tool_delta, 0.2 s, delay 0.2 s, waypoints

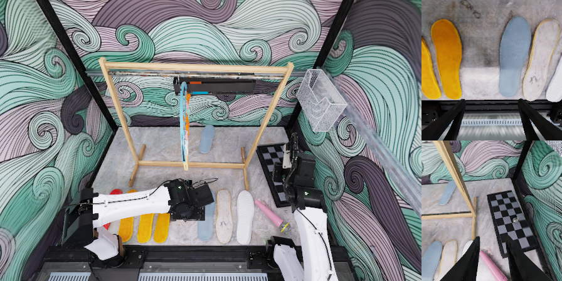R 277 623 405, 7 58 81, 100 1 -9, 39. L -89 763 264, 2 99 17, 100 -2 1, 85. Camera 877, 0 76 65, 100 1 0

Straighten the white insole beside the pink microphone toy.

R474486495499486501509 L512442475496501502505
